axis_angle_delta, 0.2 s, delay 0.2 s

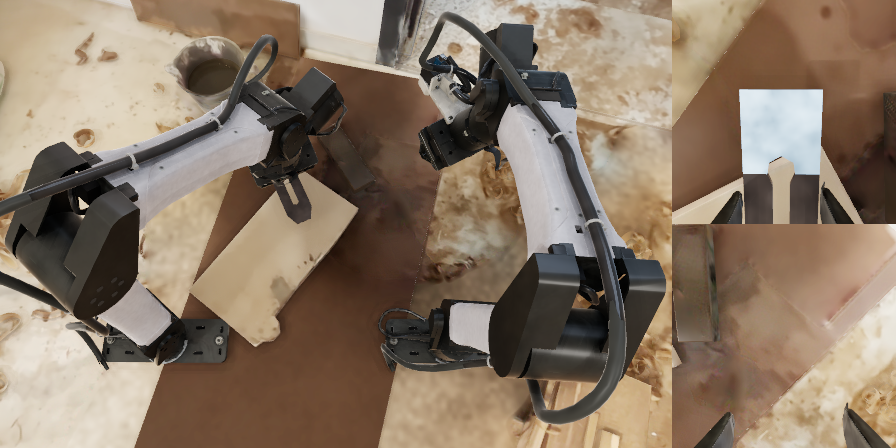R 298 -215 138, 30 17 -94, 49 -87 0, 64. L 283 48 81, 26 11 -96, 42 -91 1, 44. Camera -48 -40 780, 31 -1 -95, 0 -100 1

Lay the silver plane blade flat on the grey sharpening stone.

right position: 0.2 0.0 0.8; rotation: 0.74 -0.64 0.22 1.2; gripper: 6.4
left position: 3.0 -5.0 -0.2; rotation: 0.22 0.10 0.97 3.5; gripper: 0.0
